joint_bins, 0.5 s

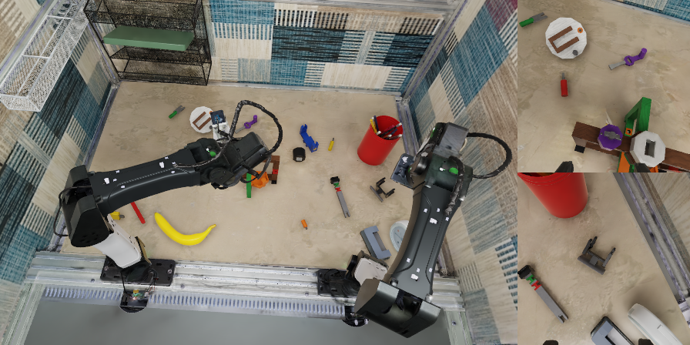R joints -23 59 73 -72 1 2, 219 -396 264, 47 -22 -85, -42 -91 0, 46. L joints -60 89 80 -53 -47 -65, 289 64 237, 78 10 -62, 24 -96 14, 35. Camera -184 -28 946, 49 1 -87, 6 -100 2

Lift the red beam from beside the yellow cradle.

128 128 128 128 128 128 129 160 117 123 120 142 147 103
